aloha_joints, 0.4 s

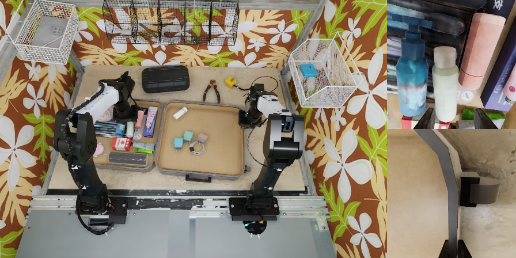R joints -3 107 73 -52 -9 3, 354 -294 52, 7 15 -99, -8 -98 -15, 9. L joints -12 110 85 -64 1 -18, 353 228 82, 1 -1 -100, 10 -99 1, 42. Camera -150 -43 958, 47 -2 -88, 0 -100 2
[-0.209, 1.916, 1.481, -1.118, 0.011, -0.312, 0.46, -0.050, 1.869, 1.281, -0.904, -0.160, 0.052, 0.10]

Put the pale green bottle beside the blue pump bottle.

[-0.343, 1.923, 1.582, -1.107, 0.017, -0.219, 0.50, -0.050, 1.869, 1.281, -0.904, -0.160, 0.052, 0.05]
